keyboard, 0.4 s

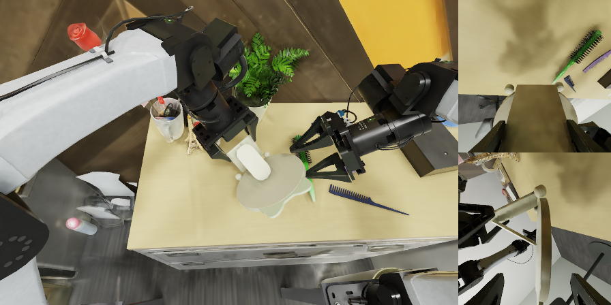R 156 367 206, -81 58 -13, 58 73 -37, 68. L 35 385 249, 49 87 -9, 74 -36 56, 64. Camera 556, 3 85 52, 100 -3 0

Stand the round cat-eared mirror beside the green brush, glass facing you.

R> a11 f7 s2 x1 L> x41
